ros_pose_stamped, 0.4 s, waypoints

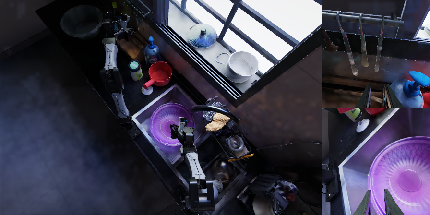R 223 94 89, 12 82 -55, 76 -44 -49, 21. L 405 719 313, 96 9 -26, 11 -99 8, 21. Camera 18 -33 1101, 21 26 -94, 77 -64 0
right_pose: {position: {x: 0.2230, y: 0.0942, z: 0.0890}, orientation: {x: -0.812, y: -0.343, z: -0.247, w: 0.403}}
right_gripper: {position: 0.0215}
left_pose: {position: {x: 0.4047, y: 0.7187, z: 0.3131}, orientation: {x: -0.791, y: -0.068, z: -0.608, w: 0.003}}
left_gripper: {position: 0.0212}

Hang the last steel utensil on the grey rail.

right_pose: {position: {x: 0.2230, y: 0.0942, z: 0.0889}, orientation: {x: -0.812, y: -0.343, z: -0.246, w: 0.403}}
right_gripper: {position: 0.0217}
left_pose: {position: {x: 0.3730, y: 0.7125, z: 0.3283}, orientation: {x: -0.782, y: -0.040, z: -0.621, w: 0.016}}
left_gripper: {position: 0.0220}
